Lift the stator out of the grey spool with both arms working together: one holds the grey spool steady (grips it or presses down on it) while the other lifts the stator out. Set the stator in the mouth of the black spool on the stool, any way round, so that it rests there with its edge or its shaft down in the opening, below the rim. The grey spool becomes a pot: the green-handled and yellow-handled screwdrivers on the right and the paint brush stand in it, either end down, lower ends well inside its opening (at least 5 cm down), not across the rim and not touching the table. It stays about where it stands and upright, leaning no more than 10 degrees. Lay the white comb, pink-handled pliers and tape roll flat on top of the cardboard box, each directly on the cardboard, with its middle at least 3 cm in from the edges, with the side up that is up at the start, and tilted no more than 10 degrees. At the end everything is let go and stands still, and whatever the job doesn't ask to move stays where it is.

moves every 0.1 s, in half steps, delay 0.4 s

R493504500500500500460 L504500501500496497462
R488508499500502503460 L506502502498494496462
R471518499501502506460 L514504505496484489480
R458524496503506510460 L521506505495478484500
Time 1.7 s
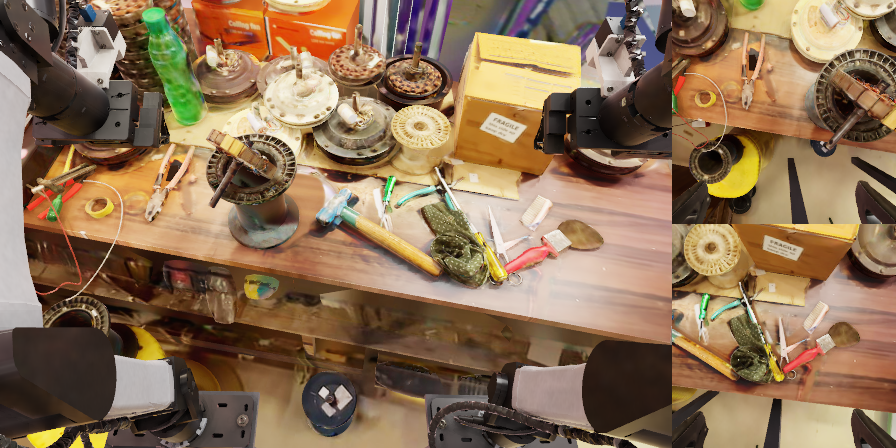C556 R575599342505588546600499492084 L437600348506589545600497492085

R442528495506508512460 L531508508492468477500
R435530497507512515474 L536508509490460473500
R433532500508514516491 L537508510488456469500
R433534503508516516500 L537506510489452467500
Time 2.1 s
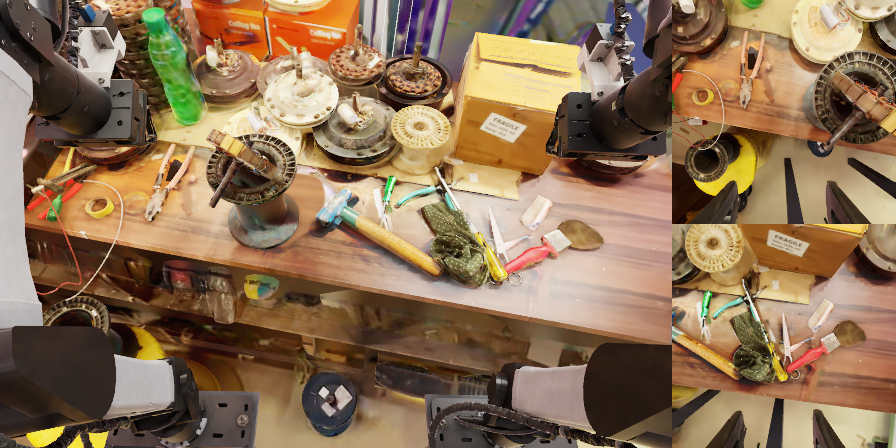C556 R570604342502589545600501494017 L439601349508589544600492498056

R435534504508518516500 L538504506488450466500
R435530504510520517500 L541504505488450466500
R435530507510520517500 L542504506486450465500
R435530507509520519500 L544506505486450465500
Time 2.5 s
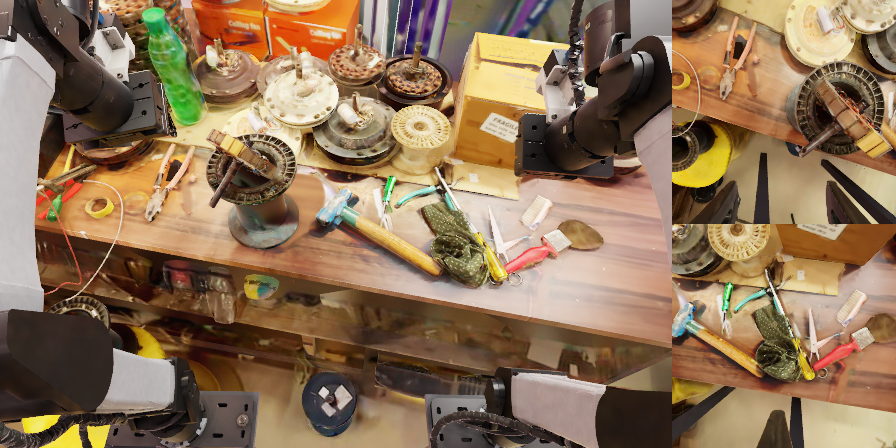C556 R559610341496589545599508493000 L444602351512590542597481514056

R437530508509520519500 L545506506486452465500
R436532510509520519500 L545506506487452463500
R434530509511520518500 L546506509487452463500
R433530510511522518500 L544506510487450463500
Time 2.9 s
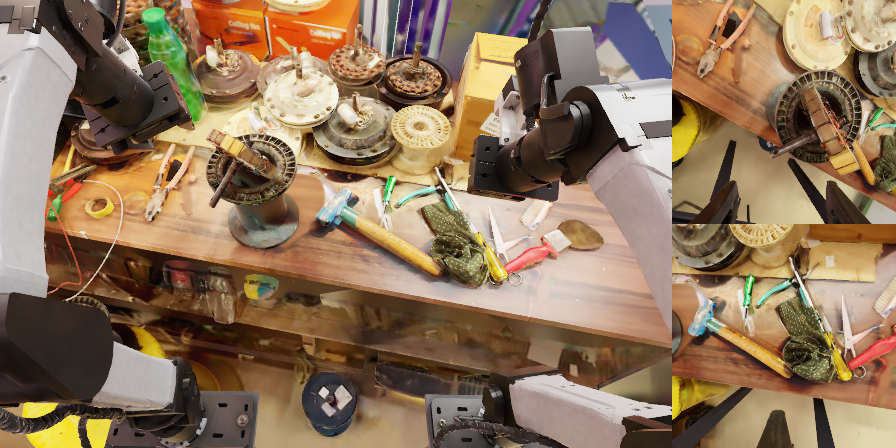C556 R545618340491589545598516489000 L451604353516590540586467539056

R434528511510522520500 L542508511488454466500
R436526513510522520500 L537510510487460471500
R435528514510522520500 L528512506488468476500
R431534513509520519500 L522512504489476482500
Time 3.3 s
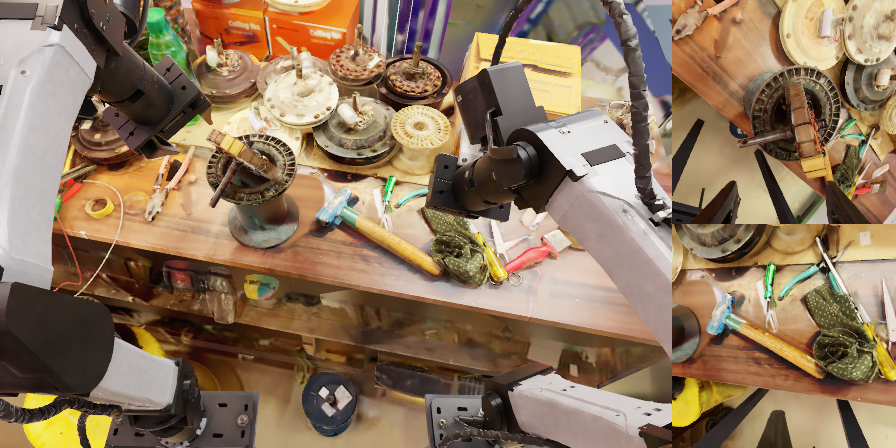C556 R535626339487588546596522485000 L456604355521589540571458556056

R431538513507520518500 L514510501492484487500
R431538516509520519500 L511508498493490492500
R431536516509520519500 L508508496494496495500
R429534515509520519500 L506508495495498496500
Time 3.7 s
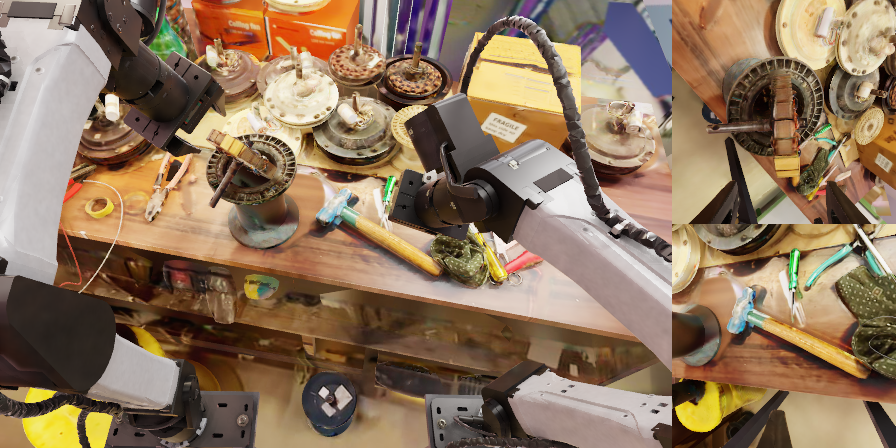C556 R523632339482586548593531481000 L460604357525588541556453568056

R428532517509520519500 L506508495
R427534515510520520500 L506508495
R429534515509520522500 L506508495
R428534514507518520500 L505508494
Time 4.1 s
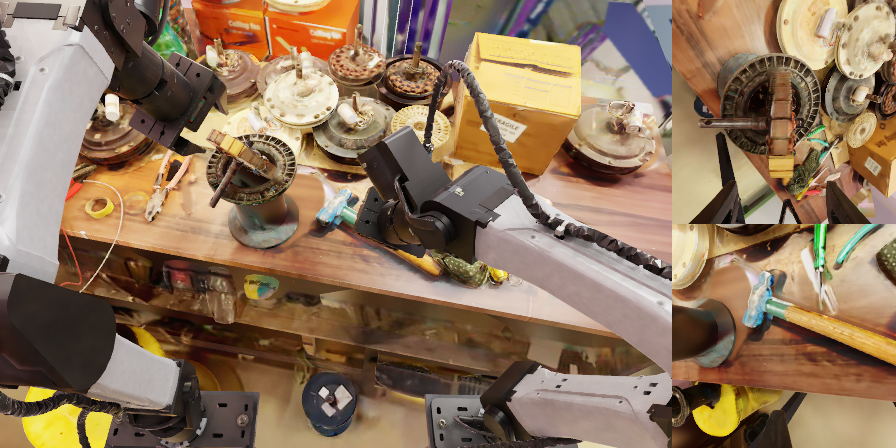C556 R512640338478584550590537477000 L461605357526588541552452570056

R428532514507518520500 L505508494
R425534514510518520500 L505508494
R429536515509518519500 L505506494
R433534517509518519500 L505506494
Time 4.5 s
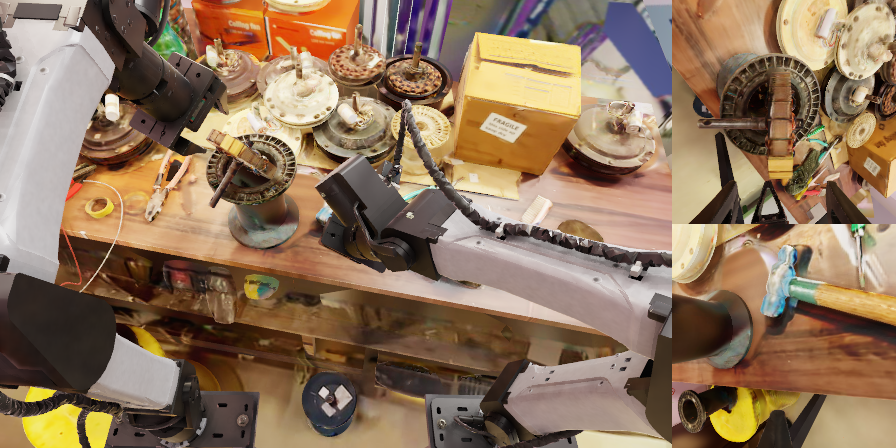C556 R498648338473581552585545472000 L461605357526587541552452571056

R456518520507516515500 L505506494
R460510528508512513500 L505506494
R465506534509510512500 L505504494
R463510537508508509500 L505504494
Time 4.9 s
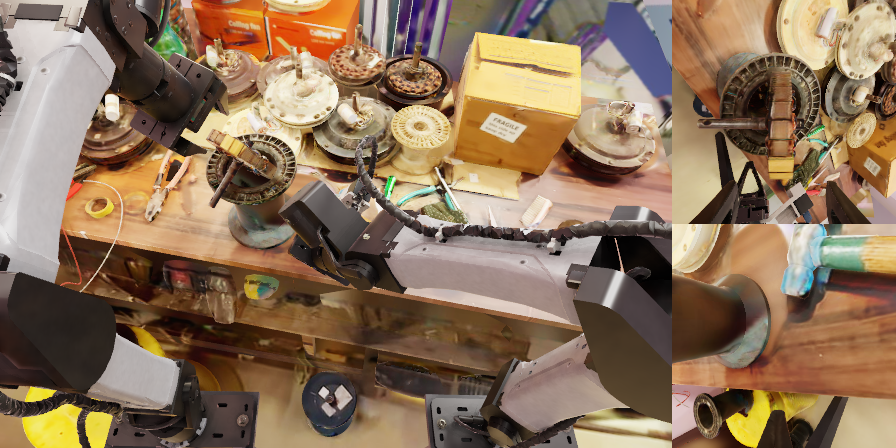C556 R488655338470579553580551469000 L461605357526588541552452571056

R466504537508508506500 L504504495
R470496537508506506500 L504504495
R476490537508506506500 L504504495
R483492533506506505500 L504504495
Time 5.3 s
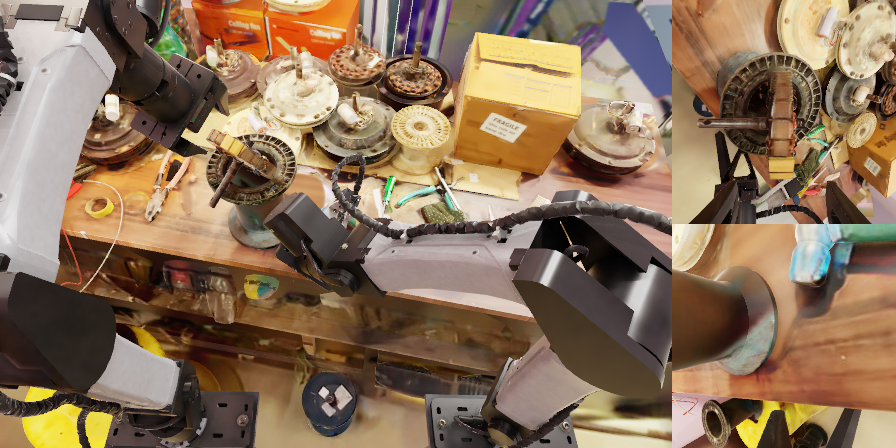C556 R484660340469578554577554467000 L461605357526588541552452571056

R486496529506504502500 L504504495
R491496526504504501500 L504504495
R490496527504504501500 L504504495
R491496528504504501500 L501504496
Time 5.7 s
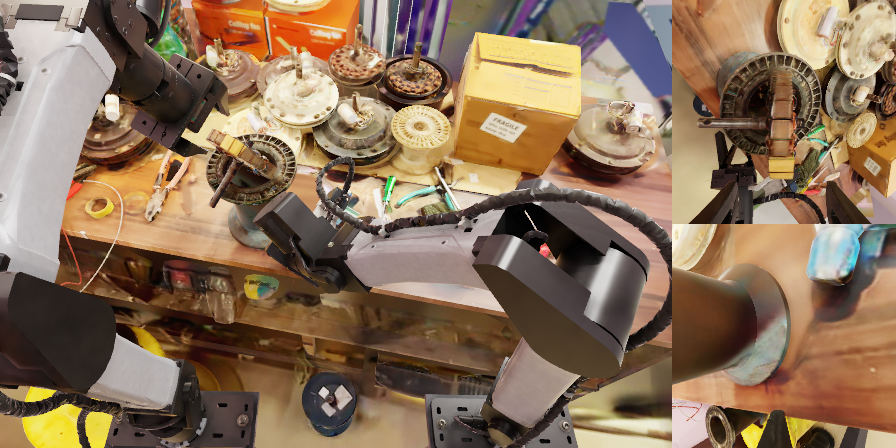C556 R479661343468577556576556467000 L461605357526588541551452571056

R493496527504504501500 L501504496
R495496521 L499504494
R495494516 L498504496
R495492516 L498502496
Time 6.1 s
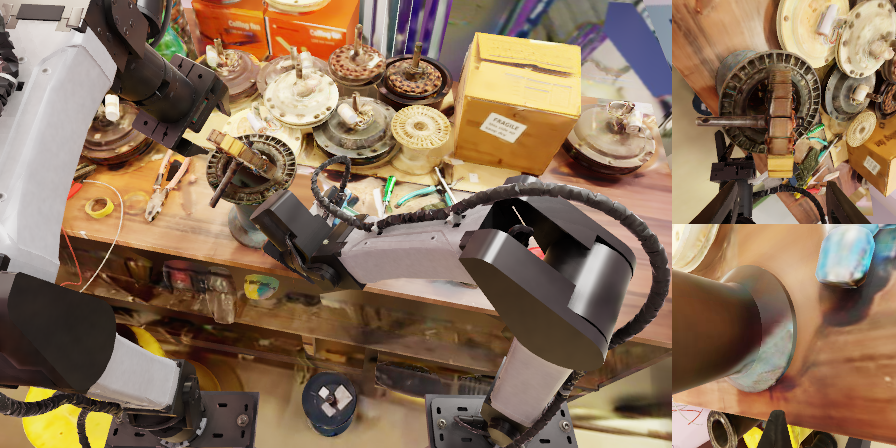C556 R478662345468576556576556467000 L461605357527588540551452571056

R495492516
R495492516
R497494515
R497494515 L498502496
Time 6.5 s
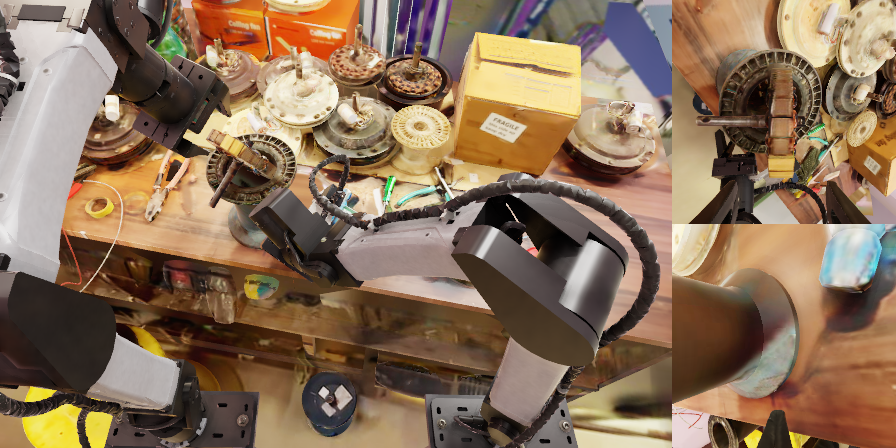C556 R478662346468576556575556466000 L461605357527588540551452571056

R499496512
R501496513
R502496511
R502496511
R500496510
R500496510
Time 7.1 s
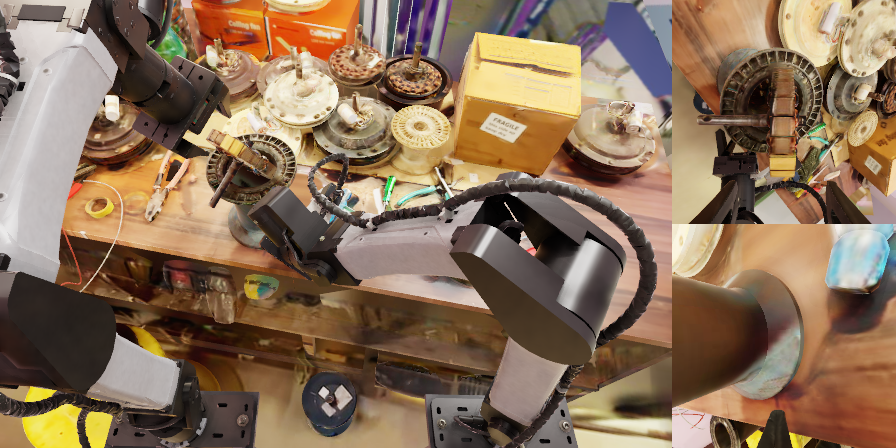C556 R478662346468576557575557466000 L461606357527588539551453572056

R500496510
R500496510
R500496510
R500496510
R502496507
R502498504
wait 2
R499502504 L502502501
R497504508 L502506504500502500500
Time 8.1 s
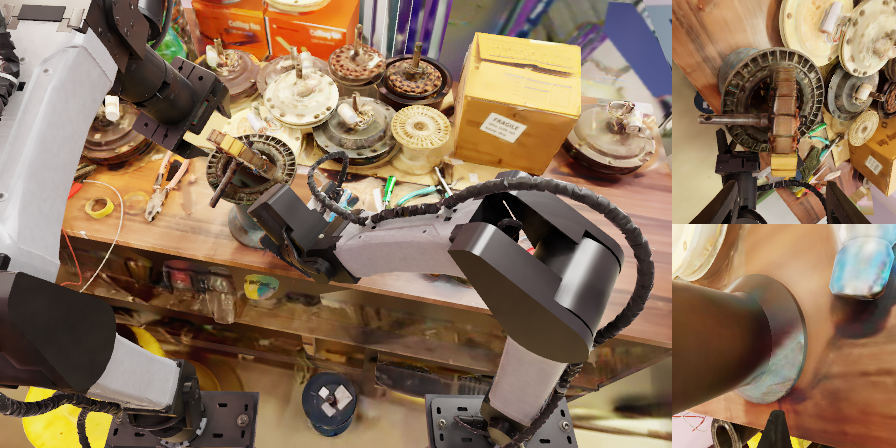C556 R477662347468576557575557466000 L461606356527588539551453572056

R491510513 L504512508500504500500
R487514518 L504516511500506500500
R485522521 L508520516503508500500
R483526523 L509524522504510501500
R488530516 L512526524504510501500
R492530511 L513524527507510500500
R494518505 L511514523507508500500
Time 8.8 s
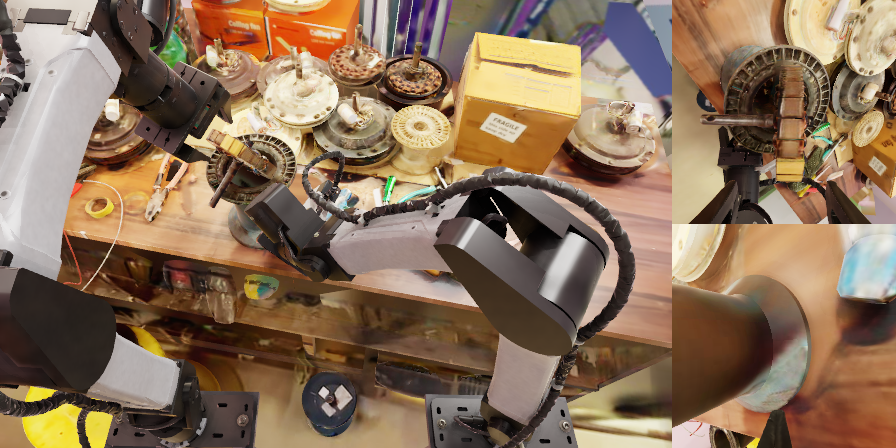C556 R476664350469576557575557466000 L462608356527589537552454572056

R498516499500498500500 L510510520507506500500
R504516495 L509506519507506500500
R507522490497498498500 L510510517507506500500
R508522489 L507506515504504501500
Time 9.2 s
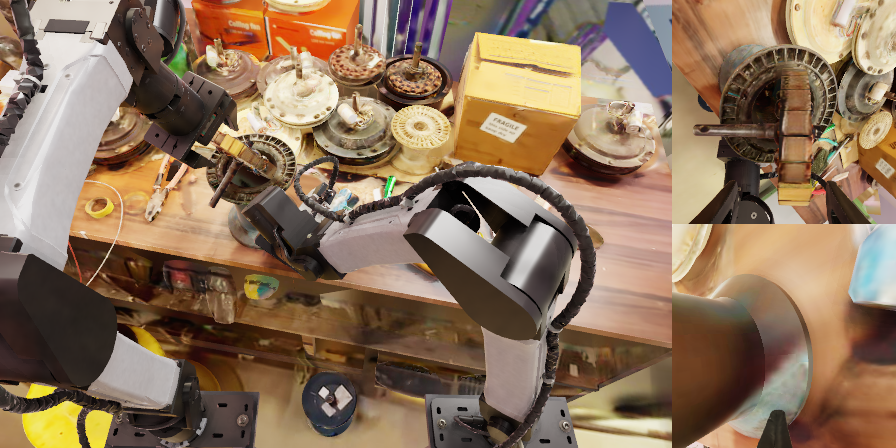C556 R474669352469576558575557466000 L462613358528589536553455572056

R513528485495498494500 L508504513504504501500
R516530482493498492500 L508504513504504501500
R518532479492498491500 L507504515504504501500
R521534478492498491500 L506506512504504501500
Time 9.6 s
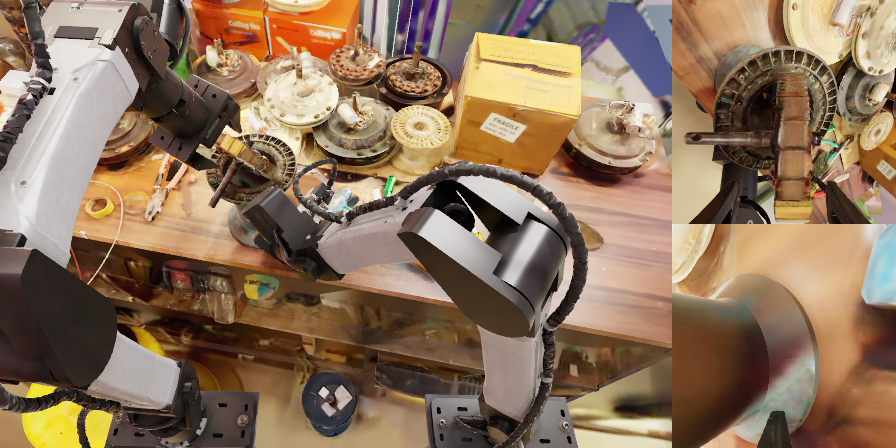C556 R473669352468575558575557467000 L463615359528589536554454571056

R522536477490498490500 L506506512
R522536477490498490500 L506504512
R522536477490498490500 L504500511504502501500
R522536477490498490500 L504498511
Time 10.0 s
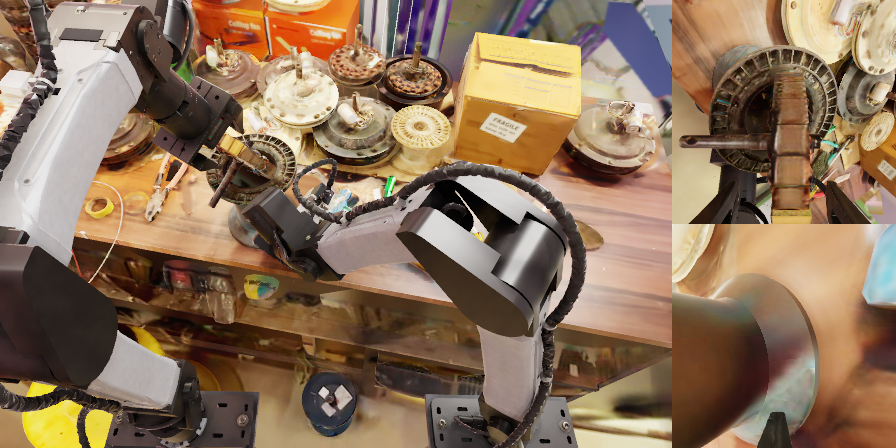C556 R473669352468575559575558467000 L464616360528589536554454571056

R522536477490498490500 L503498510
R522536477490498490500 L503498510
R522536477490498490500 L504498508
R522536477490498490500 L503498510
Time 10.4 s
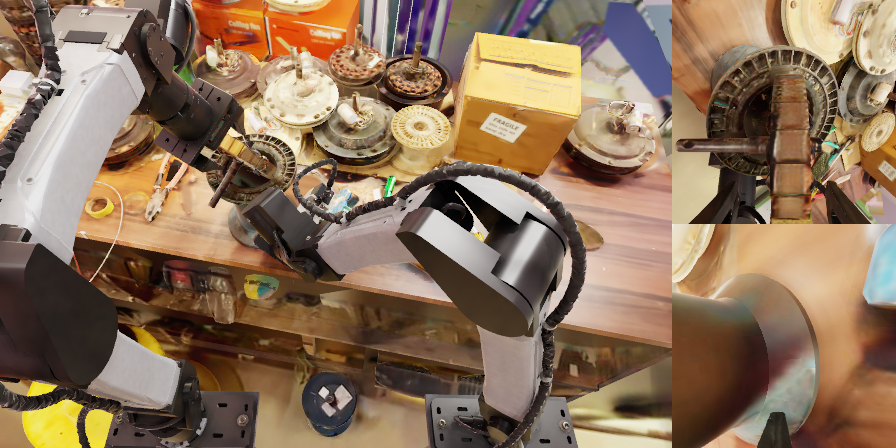C556 R473669353468575559575558467000 L464616360528589536554454570056

R521534475490498490500 L503498510
R521534475488498489500 L503498510
R522534477488498489500 L503498510
R521534475488498489500 L503498510
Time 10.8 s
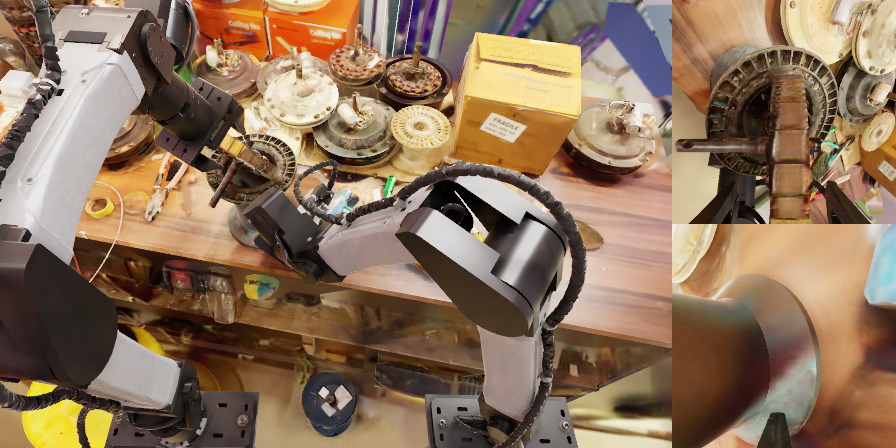C556 R473669353467574559574559468000 L464616360529589536554454570056

R521534475488498489500 L502498507
R522534477488498489500 L501498506
R521534475488498489500 L500498503
R521534475488498489500
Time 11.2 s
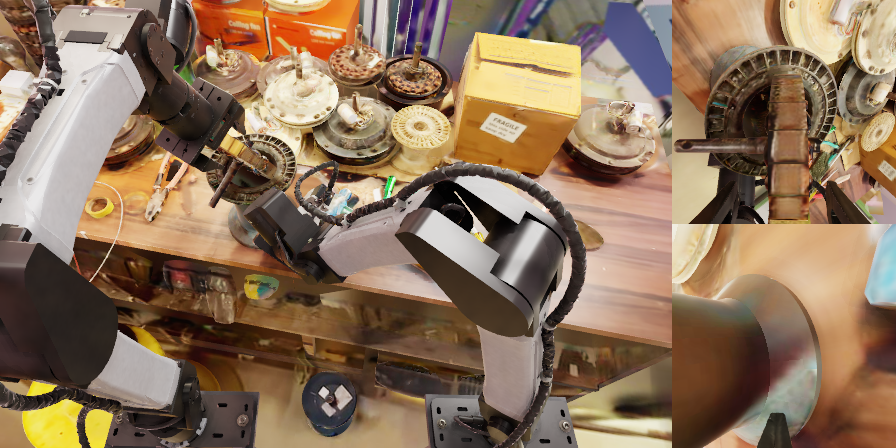C556 R473669353467573560574559468000 L464616360529589536554454570056

R521534475487498488500
R522534477487498488500 L502498501503502500460
R522534477488498489500 L502498501502502501460
R521534475488498489500 L500498500502502501464
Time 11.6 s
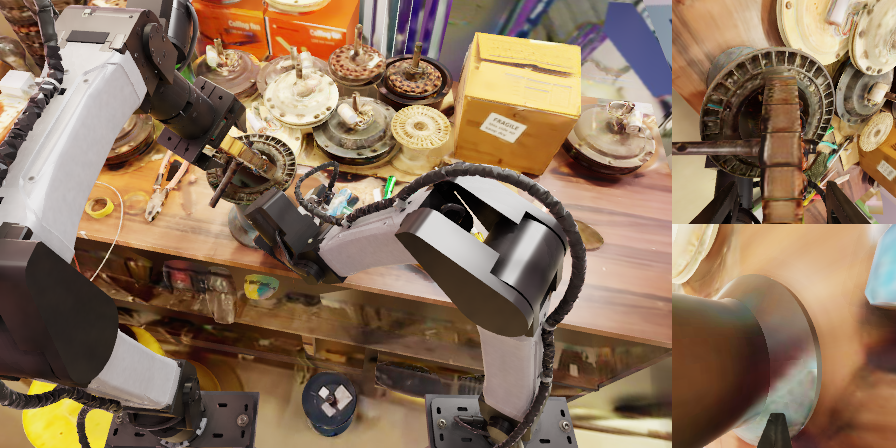C556 R473669353467573560574560468000 L464616361529588537554453570056

R522534477487498488500 L500498500500502500480
R521534475487498488500 L501498498500502500480
R522534477487498488500 L500498500500502500480
R522534477487498488500
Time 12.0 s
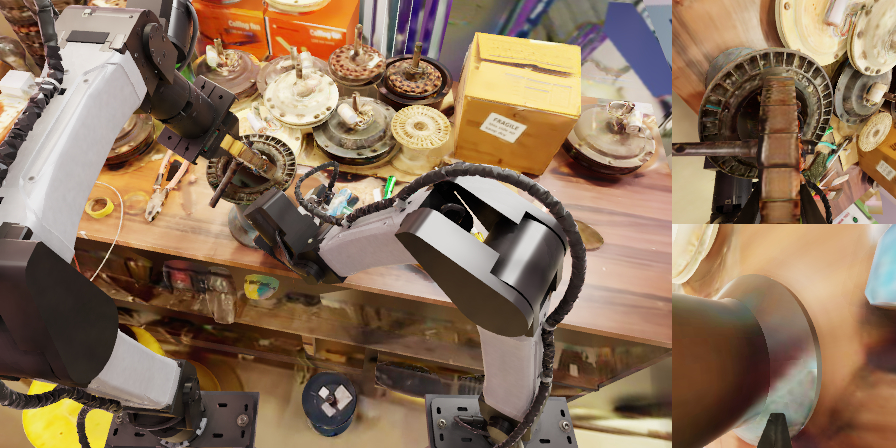C556 R473669353467573560574560468000 L464616361529588537554453569021

R522534477487498488500
R521534475487498488500
R521534475487498488500
R521532475488498489500 L504480508508502499490
R522534477488498489500 L505462516515502496490
R521534475488498489500 L509438524522504494490
R521534475487498488500 L513412529530504493490
R522534477488498486500 L515384533537504490490
R522534477488498486500 L518356536547504487490
R521532475487498488500 L518358536549506487490
R521532475487498488500 L520366540552506486490
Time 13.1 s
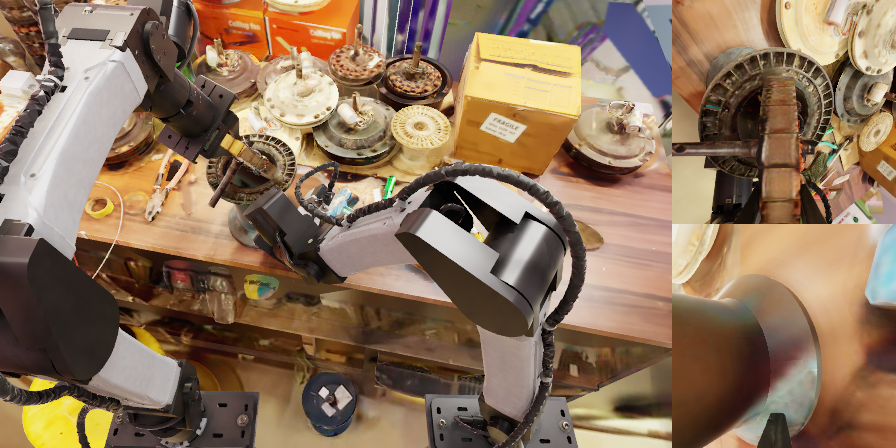C556 R473669353467573560574560468000 L464616361529589536555454570021

R522534477487498488500 L518362536549504487490
R522534477488498486500 L515354531547502487490
R521534475488498486500 L515360531547502487490
R518524479488498489500 L501358526551496485490
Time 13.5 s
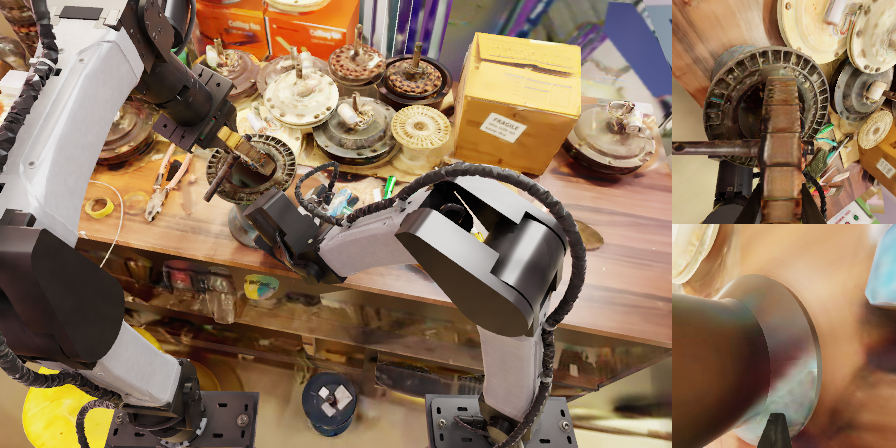C556 R473669353467573560573560468000 L464611361528589535555455570021

R517512480492498491500 L487362518551490485490
R521490471493500492500 L465370507549478484490
R526468462495500494500 L443372503552466484490
R543450455495500494500 L430380498551458485490
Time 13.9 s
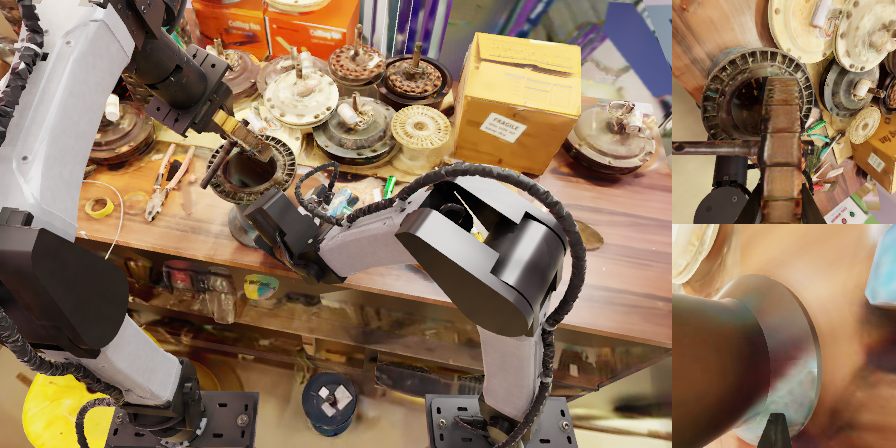C556 R473669353467573560573560468000 L464604362528589537555454569021

R550432455498502496500 L425386487551456488490
R555426473503504500500 L426404483544456490490
R560428489506506499500 L426424483540456492490
R543450499506506499500 L452426497539470494490
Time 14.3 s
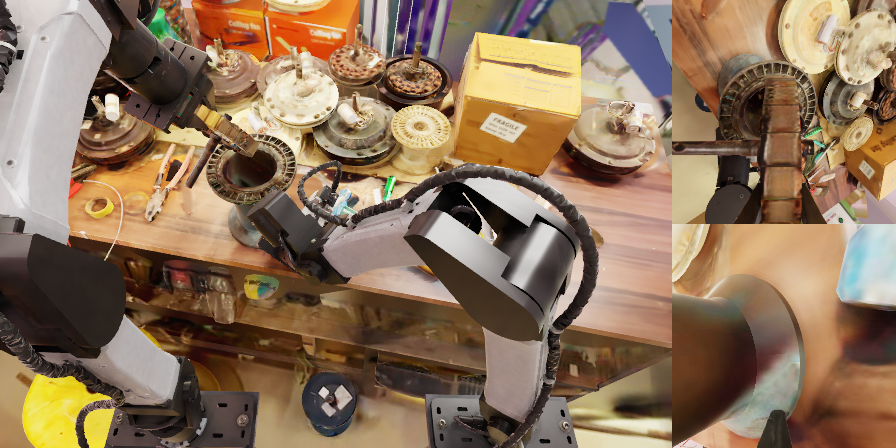C556 R479668348472578556577553465000 L454601359523588541542453578021

R550464510504506495500 L455436504540470497490
R559466518505506494500 L450442508541470498490
R553464516506506495500 L456438512546474499490
R550458517507504498500 L446446512546470502490
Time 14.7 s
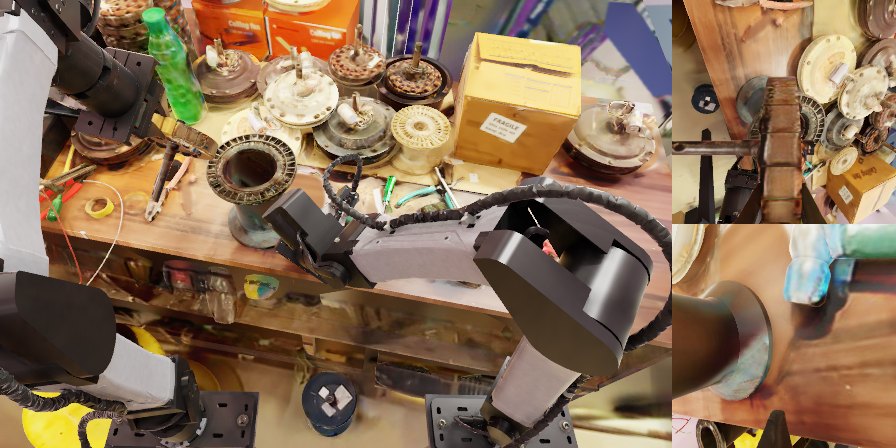C556 R487662344474579556578552464000 L443602353515590542525456586021

R547456517507502498500 L445450517546470504490
R547460517507504498500 L447450521546472504490
R553460516508504496500 L440456521542470506490
R554462515506502495500 L435462521543468509490
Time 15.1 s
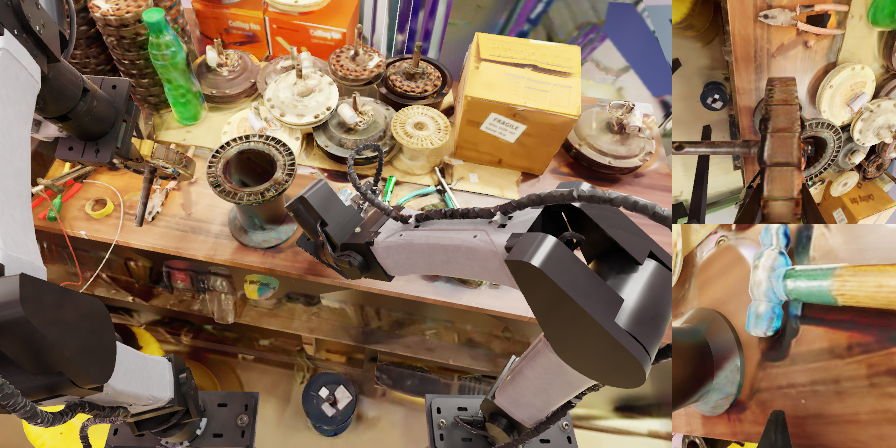C556 R497661346481581555579546460000 L435608348510592538511461591021

R547464514507502498500 L441458523544472510490
R556462519506502495500 L437462521542470514490
R561462518506502495500 L433464520539468514490
R548464513505500496500 L444452528542476514490
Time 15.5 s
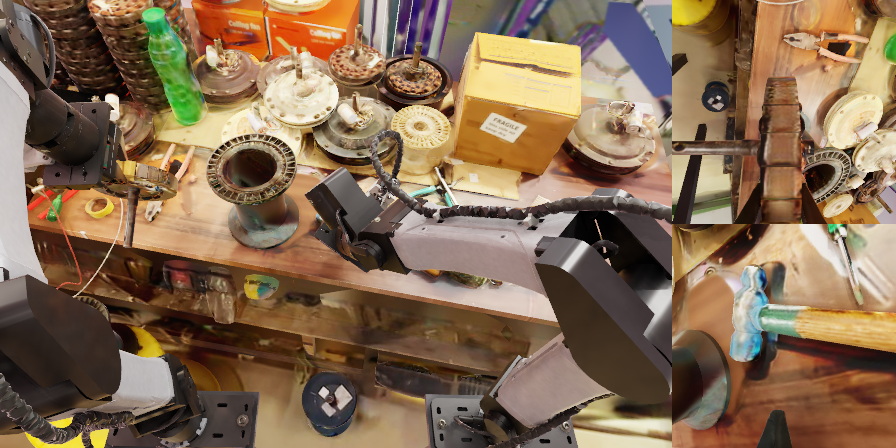C556 R507659348487582556580541457000 L427616345506593536497464593021

R552464514506500495500 L439454525541474515490
R557466514505500494500 L437458525540474517490
R558468515506500495500 L441458526540476517490
R564468517505502494500 L438460524536474519490
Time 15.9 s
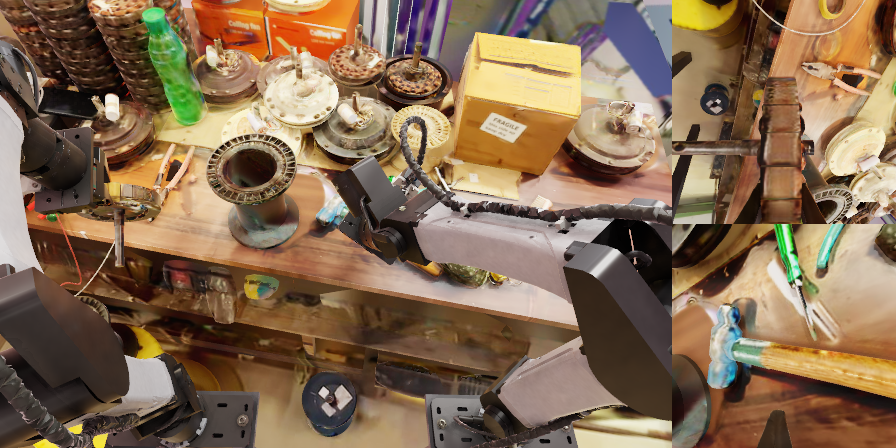C556 R517657351494583555581537454000 L419622341502594534484467593021

R567470517506500492500 L436460523534474518490
R569470521506500492500 L433462523533474519490
R573470522507500490500 L426470520533470519490
R573472522507500490500 L420478518530468520490
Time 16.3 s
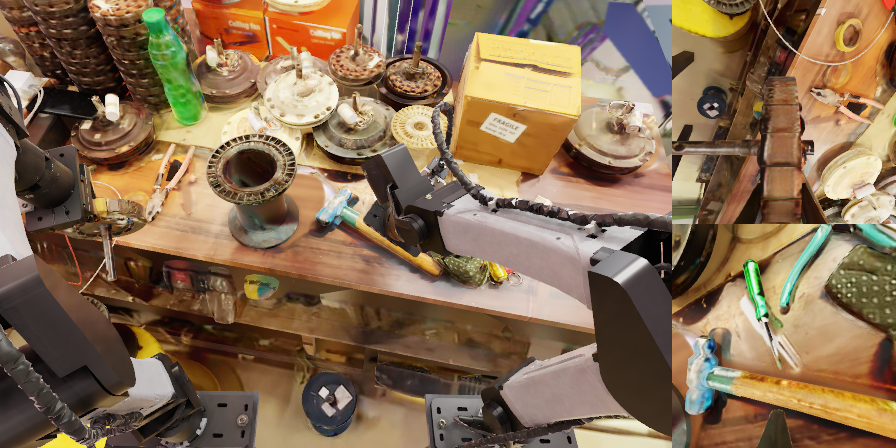C556 R528656353500584554581531451000 L413628339498595532474469591021

R572474521507500490500 L419482520527468520490
R573476522508498489500 L411486516525466521490
R572476523508498489500 L405492517523464519490
R573476526508498489500 L399498515522464521490
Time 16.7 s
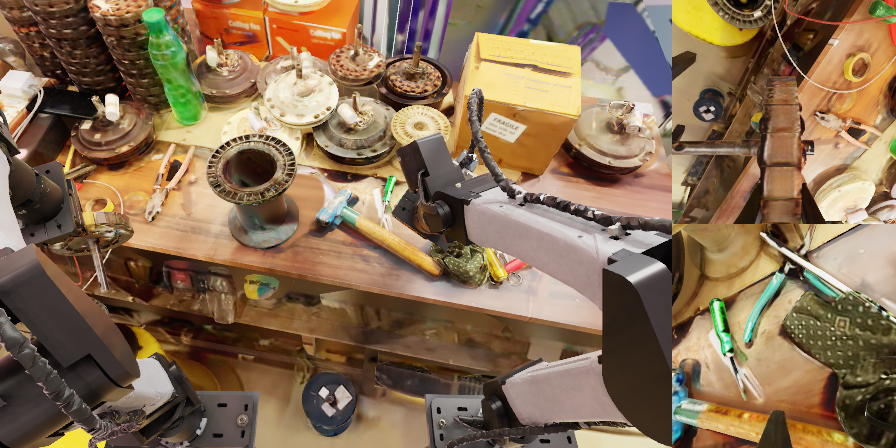C556 R540656355508585553581526447000 L408633336495595531463470588021

R570476529509498487500 L397500511519462521490
R570480534511498488500 L397500509519462521490
R569484538511498488500 L394500506518460523490
R546484536512498491500 L411484514519470524490
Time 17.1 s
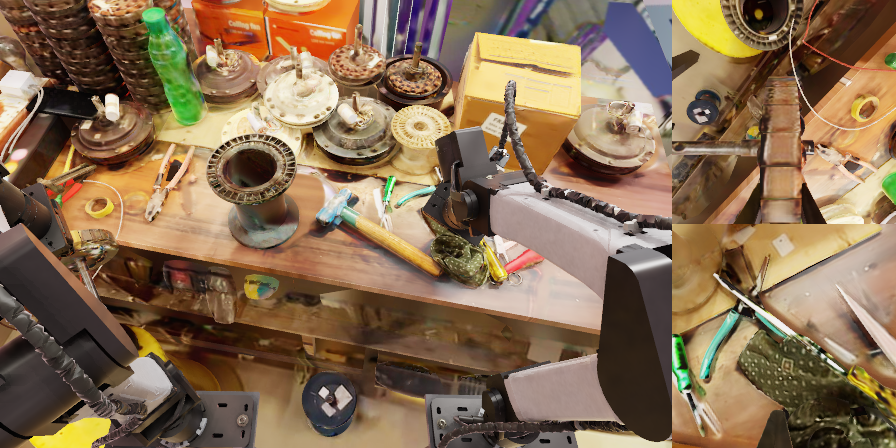C556 R554657356516585550581518444000 L399641332492596526450473582021

R547484537512498491500 L412486512517470525490
R555480540513498489500 L407488508515468523490
R574482545514502488500 L399500503513462522490
R552476544517500490500 L412490505513470522490
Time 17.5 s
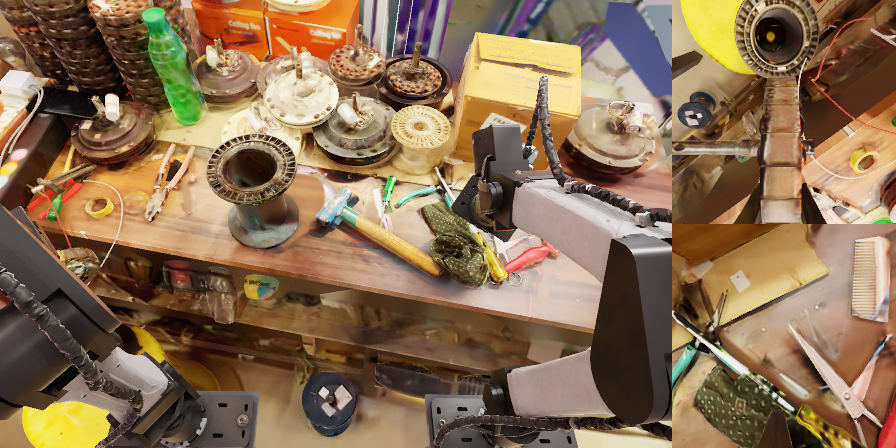C556 R567658358523585547580511441000 L390650328488597520437477574021

R553472549518498489500 L423496500512472521490
R561472555518498486500 L431504499510474520490
R577476554516502485500 L434514499508474516490
R556470551518500489500 L440502501507478518490
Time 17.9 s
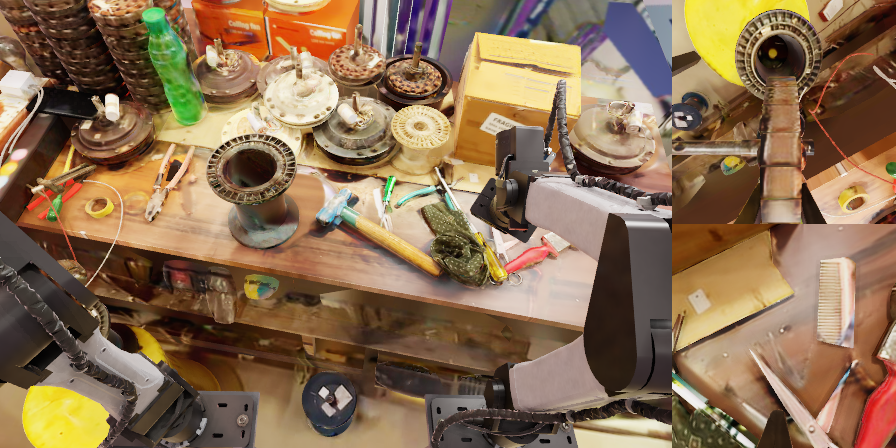C556 R577661359528585544579505439000 L381658325487598516427480565021

R546462552521498488500 L449498502507482518490
R542458554521498488500 L454490506509486519490
R546462552518500489500 L455490507509488519490
R543464549518500489500 L458492506507488518490
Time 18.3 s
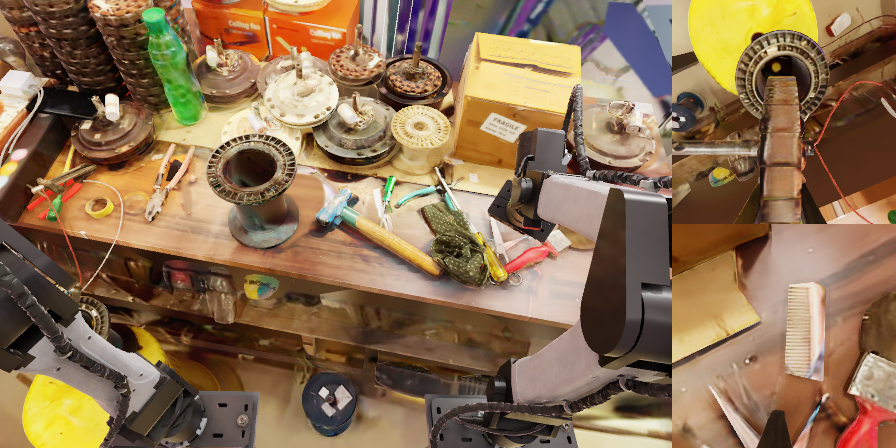C556 R586664360533585542578501438000 L379666323489599512421484560021

R536462546520500490500 L460486503507488518490
R530460544519500491500 L463480503508490516490
R525458543519500491500 L465478504508490516490
R524460542519502491500 L466478505507492515490
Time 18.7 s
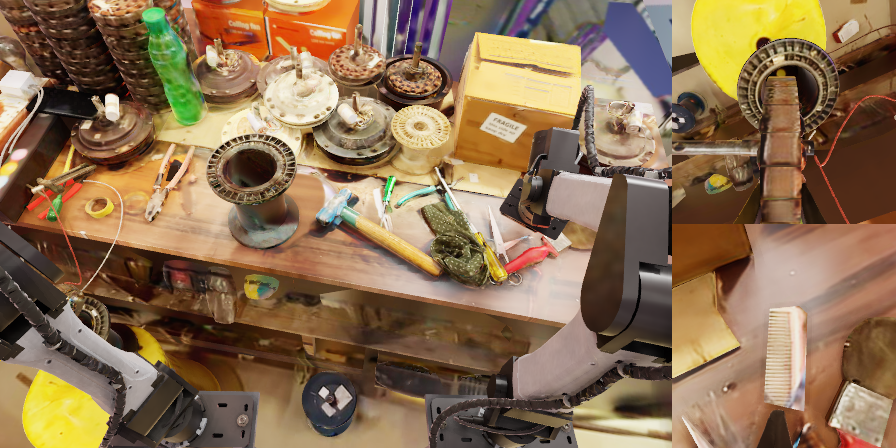C556 R591665362535583542578498438000 L378671322489599511420485558021

R525460541519502491500 L469480505507492515490
R526462539518502493500 L472480504505492514490
R526460539519502491500 L472478504505492514490
R520458540519502491500 L469472505507492515490
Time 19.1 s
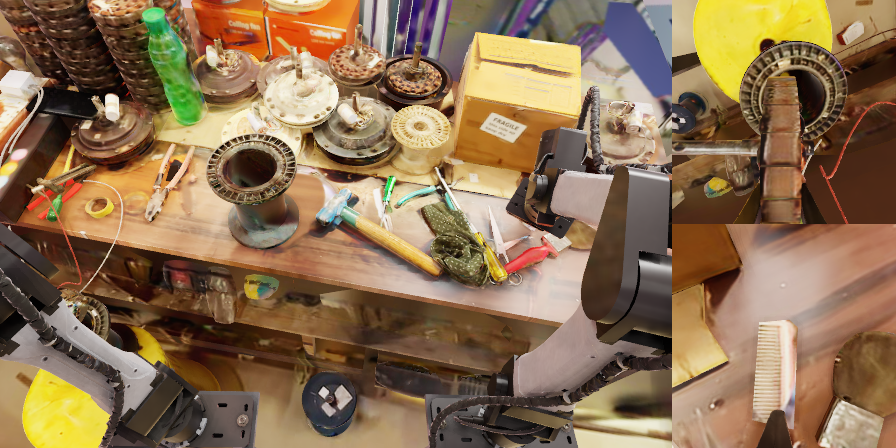C556 R594665363537583543579497438000 L378674321490599510419486557021

R514458538518500493500 L468468506507492515490
R513458537518500493500 L467466508508492516490
R513458537518502493500 L467466508508492516490
R514460535518502493500 L467466508508492516490
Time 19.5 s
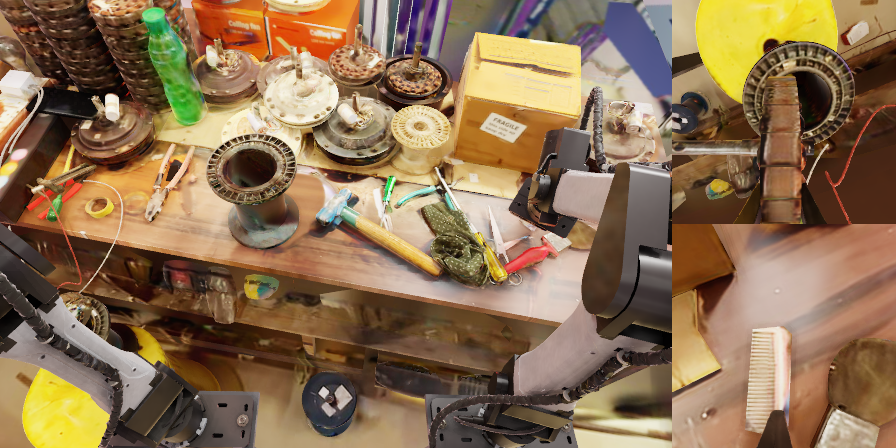C556 R595666363537582543578497438000 L379676321491599509419487557021

R514460535518502493500 L467466508507492515490
R514460535518502493500 L468464506507492515490
R514460535516502495500 L468464506507492515490
R514460535516502495500 L468464506507492515490
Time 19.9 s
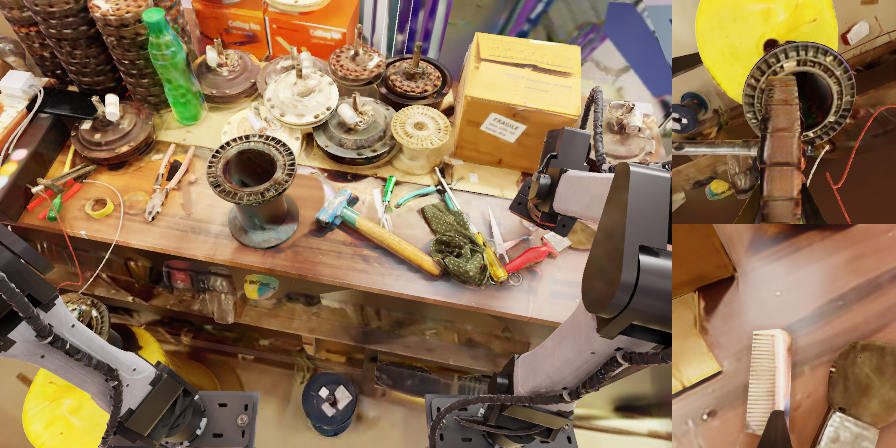C556 R595666363537582543578496438000 L379676321491599509419487557021

R512464531516502495500 L468464506507492515490
R509472524514502495500 L468464506507492515490
R507474520512502497500 L468466506507494515490
R509476519511502496500 L470466507507496515490
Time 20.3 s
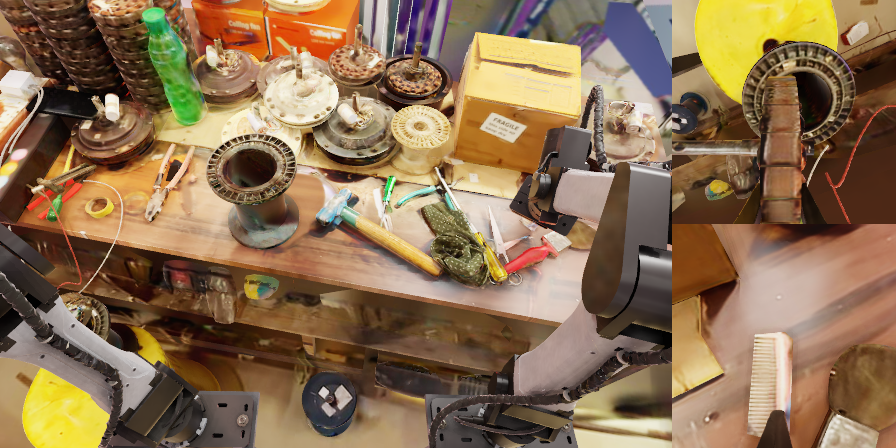C556 R596664365538581544578497438000 L379676321491599509419487557021

R507476518510502497500 L472466511507498515490
R507476518510502497500 L475466514507498515490
R507476518510502497500 L475466514508498513490
R507476518510502497500 L476468512508500513490
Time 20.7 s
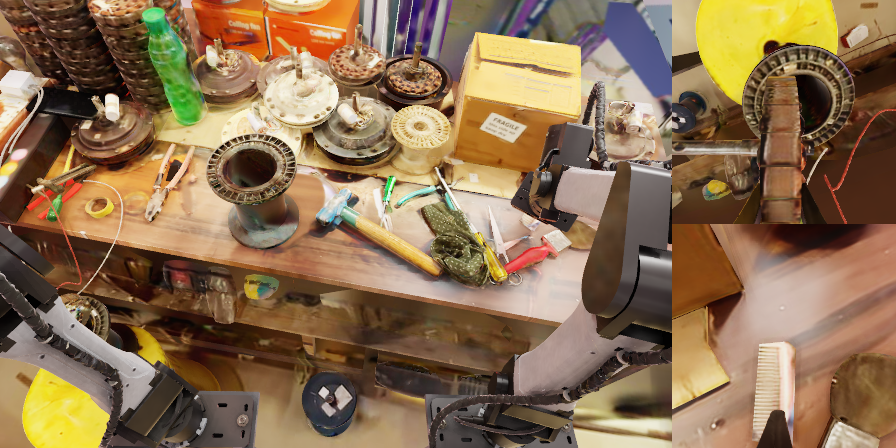C556 R596664366538581545578498438000 L378676320490599509418487555021

R507476518510502497500 L478468513506500512490
R507478518510502497500 L478468513506500512490
R505482514510500497500 L478468513506500512490
R503486510507500498500 L478468513506500512490
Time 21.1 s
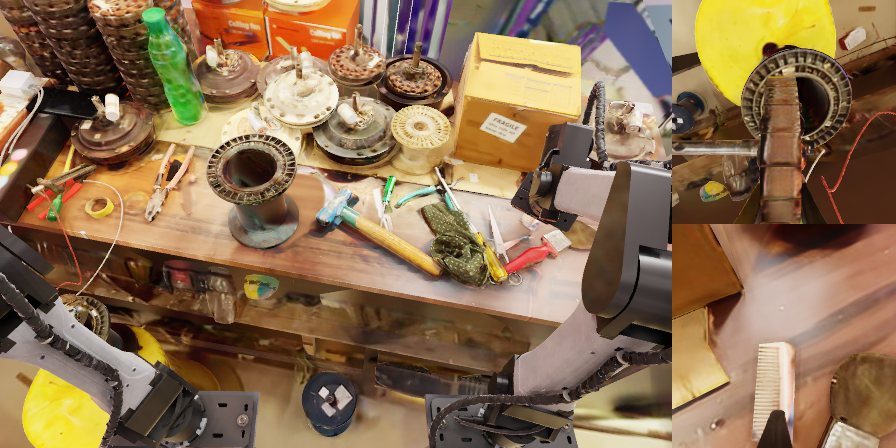C556 R596663366538580545578498438000 L378676320489599509417486554021

R502490504 L478468513506500512490
R502492504 L479470512506500512490
R500492503 L483478510506500509490
R500492503 L489490504504500505490
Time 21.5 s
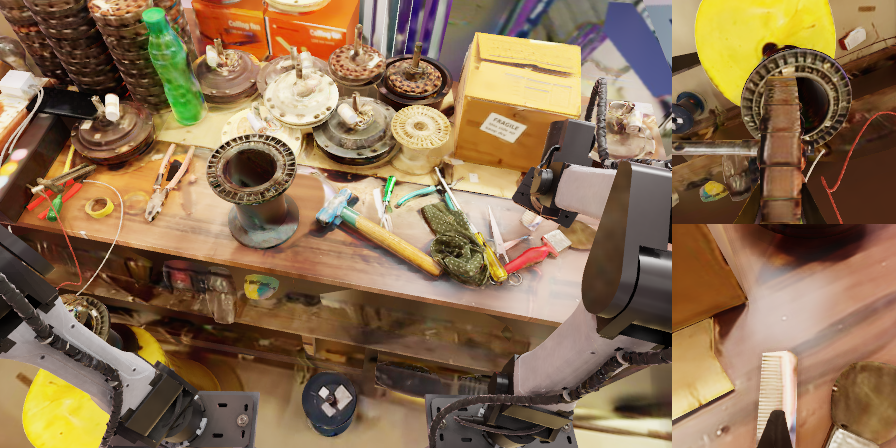C556 R597662367539579547578499438000 L378675320489599509417485554021

R500492503 L495500504
R500492503 L496502502
R500492503 L496502502
R502496504503502500540 L495506504
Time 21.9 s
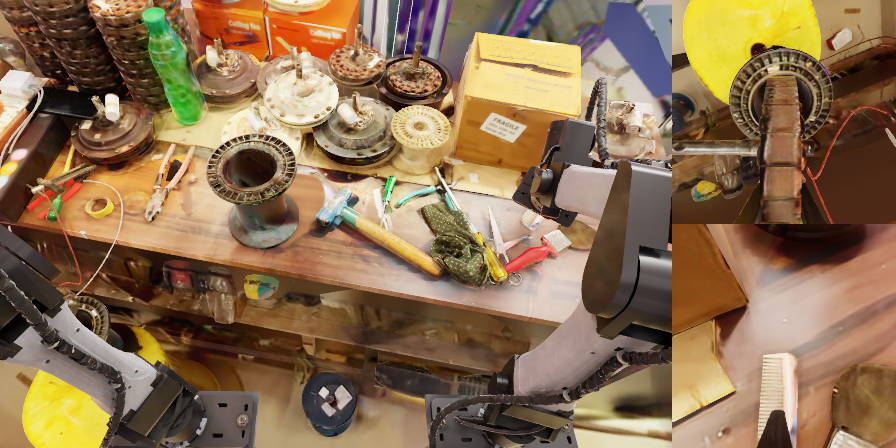C556 R597662368539579548578499438000 L376671321485598511418481554021

R504500505503502500540 L494510505
R507508510503502500540 L490520510
R511516516502502501519 L488530513500502503490
R514530518500504500511 L485544517
R516538519 L485556517
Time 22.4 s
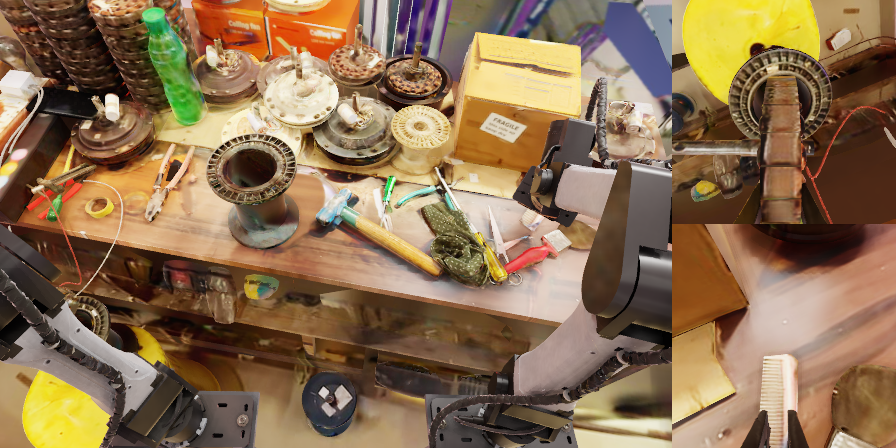C556 R597661368540578548578499437042 L376671321485598511418481554021

R514538518 L491560513
R514534515 L496556509
R512522514 L500548507
R507520510 L502548504
